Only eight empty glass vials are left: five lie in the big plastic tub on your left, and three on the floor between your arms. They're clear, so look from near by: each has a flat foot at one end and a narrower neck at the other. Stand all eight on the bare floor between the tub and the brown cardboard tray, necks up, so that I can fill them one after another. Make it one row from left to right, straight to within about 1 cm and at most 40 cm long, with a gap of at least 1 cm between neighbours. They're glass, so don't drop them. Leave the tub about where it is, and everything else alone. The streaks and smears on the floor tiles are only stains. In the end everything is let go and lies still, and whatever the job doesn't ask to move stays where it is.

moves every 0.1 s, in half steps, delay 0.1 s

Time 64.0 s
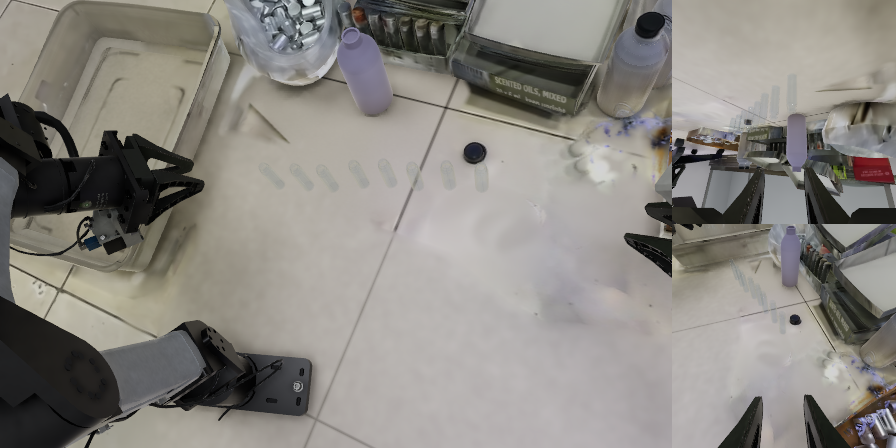C566 R534637293435550557565499576033 L416639317557574535446502584032

L493480511508500499500
L495484509508500499500
L498492504
L500496502
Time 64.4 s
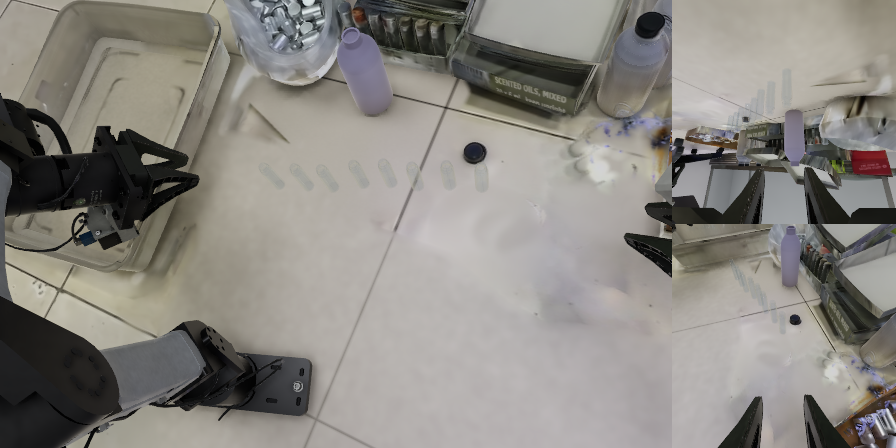C566 R534637293435550557565499576033 L415637318557573537446499584032

hold
hold
hold
hold
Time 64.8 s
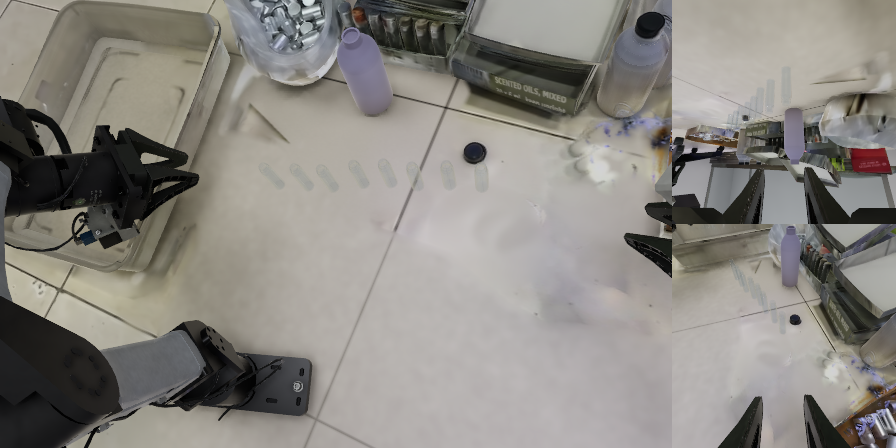C566 R534637293435550557565499576033 L415637319558572538446499584032

hold
hold
hold
hold
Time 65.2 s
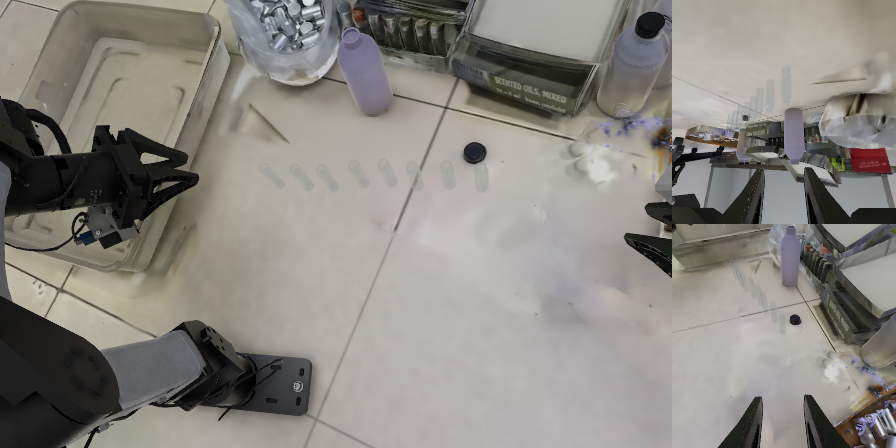C566 R534637293435550557565499576033 L415637319558572538446499584032

hold
hold
hold
hold
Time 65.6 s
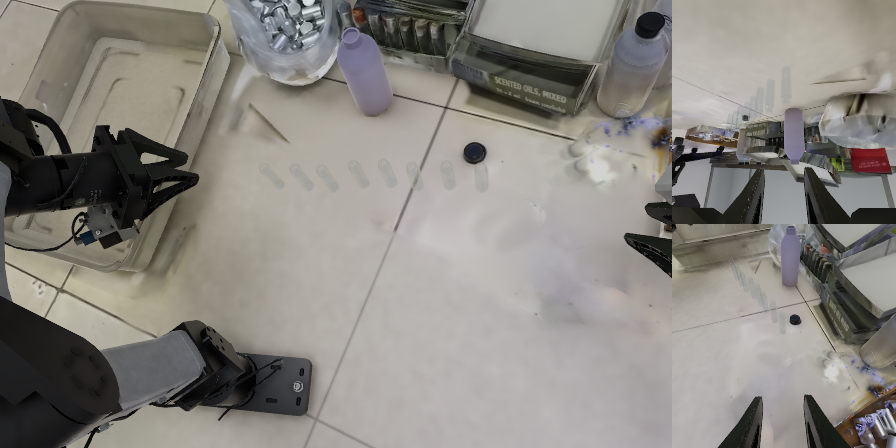C566 R534637293435550557565499576033 L415637319558572538446499584032

hold
hold
hold
hold
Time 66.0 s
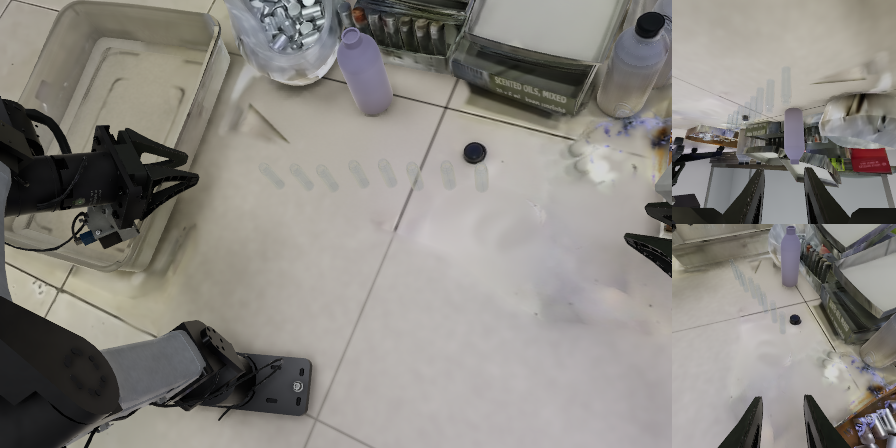C566 R534637293435550557565499576033 L415637319558572538446499584032

done
